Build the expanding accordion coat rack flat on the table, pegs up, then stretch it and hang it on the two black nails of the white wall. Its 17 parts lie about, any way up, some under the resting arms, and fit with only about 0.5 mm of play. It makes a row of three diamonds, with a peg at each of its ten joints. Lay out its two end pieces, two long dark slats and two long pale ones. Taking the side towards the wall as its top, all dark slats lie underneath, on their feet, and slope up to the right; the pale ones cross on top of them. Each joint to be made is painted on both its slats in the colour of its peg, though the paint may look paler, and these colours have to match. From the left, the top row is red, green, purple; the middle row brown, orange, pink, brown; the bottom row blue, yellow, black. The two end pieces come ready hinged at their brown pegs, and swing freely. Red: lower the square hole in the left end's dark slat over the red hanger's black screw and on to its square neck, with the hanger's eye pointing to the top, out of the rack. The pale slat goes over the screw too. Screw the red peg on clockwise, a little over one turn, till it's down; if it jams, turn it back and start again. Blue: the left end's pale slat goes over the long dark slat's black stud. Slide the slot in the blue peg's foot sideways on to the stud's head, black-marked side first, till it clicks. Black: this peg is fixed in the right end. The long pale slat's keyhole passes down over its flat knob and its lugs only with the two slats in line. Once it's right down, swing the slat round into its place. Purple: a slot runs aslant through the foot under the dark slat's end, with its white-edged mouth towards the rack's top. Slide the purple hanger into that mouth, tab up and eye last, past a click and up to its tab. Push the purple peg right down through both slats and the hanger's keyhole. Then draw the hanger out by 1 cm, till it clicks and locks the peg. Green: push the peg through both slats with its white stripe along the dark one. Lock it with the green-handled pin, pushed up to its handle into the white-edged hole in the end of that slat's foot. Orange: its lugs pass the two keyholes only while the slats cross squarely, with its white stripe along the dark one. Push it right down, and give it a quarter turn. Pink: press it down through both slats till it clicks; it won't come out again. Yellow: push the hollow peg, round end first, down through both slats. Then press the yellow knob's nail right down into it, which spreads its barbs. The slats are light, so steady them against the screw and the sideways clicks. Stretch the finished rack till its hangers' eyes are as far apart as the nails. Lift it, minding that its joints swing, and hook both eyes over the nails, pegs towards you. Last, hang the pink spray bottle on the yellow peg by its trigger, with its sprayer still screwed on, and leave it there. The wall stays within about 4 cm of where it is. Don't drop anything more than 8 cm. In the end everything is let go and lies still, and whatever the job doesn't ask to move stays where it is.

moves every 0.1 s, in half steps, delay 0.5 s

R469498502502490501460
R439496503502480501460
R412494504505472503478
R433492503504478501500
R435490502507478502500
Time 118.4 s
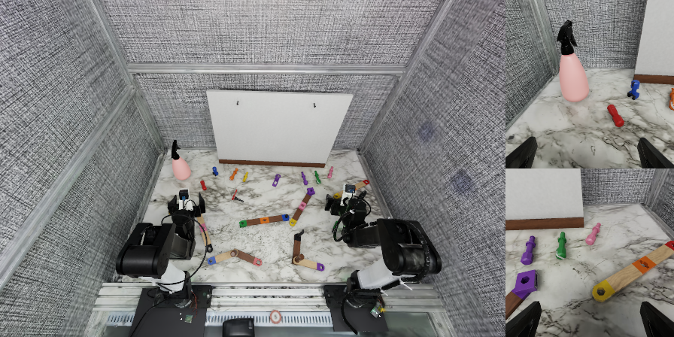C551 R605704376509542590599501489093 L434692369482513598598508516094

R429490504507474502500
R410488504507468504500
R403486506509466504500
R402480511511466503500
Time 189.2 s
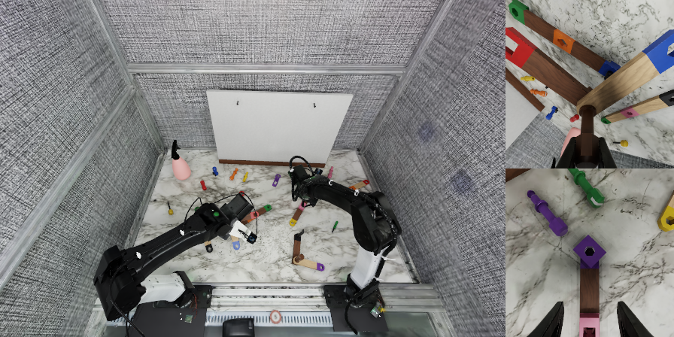C551 R571707378528587540583499444050 L478685341492590542453534418019

L476508504470492495490
L474504513470490495490
L481506505476494496490
L486506495476498496490
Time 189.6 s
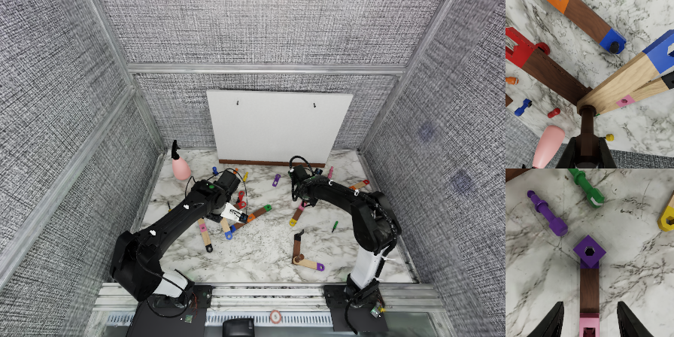C551 R571707378528587540583499444050 L468686352487596526468521408020

L491504490478498495490
L489502497479496497490
L490504494481496497490
L492504492481498497490
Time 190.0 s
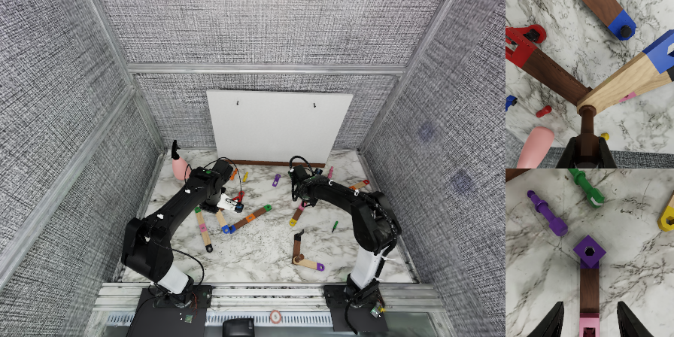C551 R571707378528587540583499444050 L463686356486598516475512404020

L492504492481498497490
L492504492481498497490
L494506491483498496490
L498506486484500496490
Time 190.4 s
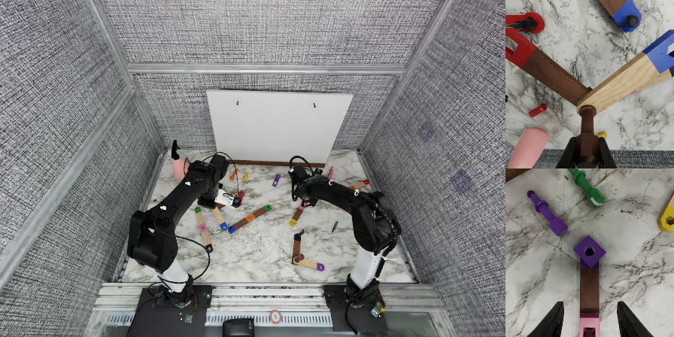C551 R571707378528587540583499444050 L461686358486599510479507403020

L501504481486502495490
L505502480486502495490
L506502482488502495490
L504502483489502497490
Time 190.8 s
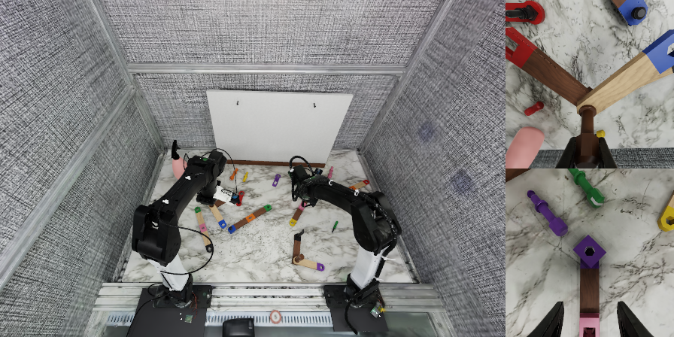C551 R571707378528587540583499444050 L459687360486599506482503402020

L504504483489502497490
L503504487491502496490
L504502491493502498490
L502502493
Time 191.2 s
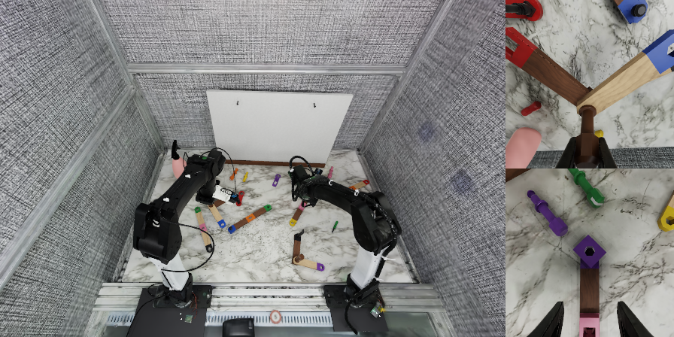C551 R571707378528587540583499444050 L459686360486599504482502402020

hold
hold
hold
hold
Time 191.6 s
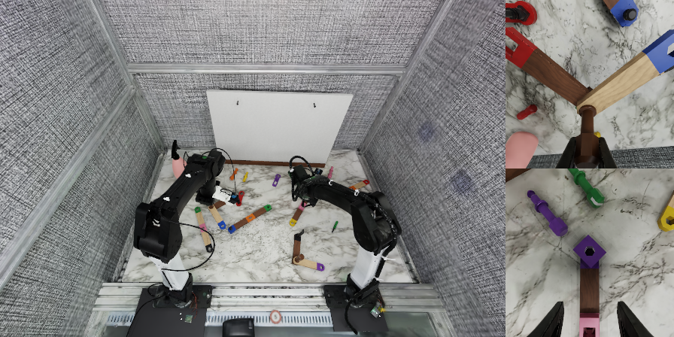C551 R571707378528587540583499444050 L459687359487599501482499402020

L510500506
L519500512
L527498518
L532500519
L531498517
L526498514
L519498510
